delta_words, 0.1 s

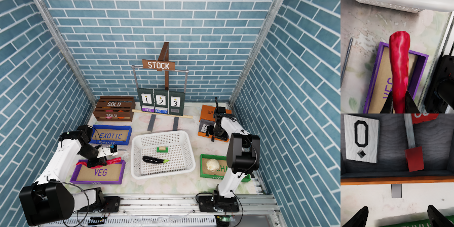R 292 817 491, 5 99 16, 96 -1 -28, 82. L -338 756 297, 30 95 -3, 28 -11 -95, 16. Camera 893, 0 76 64, 100 -1 0

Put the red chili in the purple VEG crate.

R left 1 up 1 away 2 tipaway 0 close 1 L left 19 down 18 near 10 tipnear 1 ccw 1 close 5
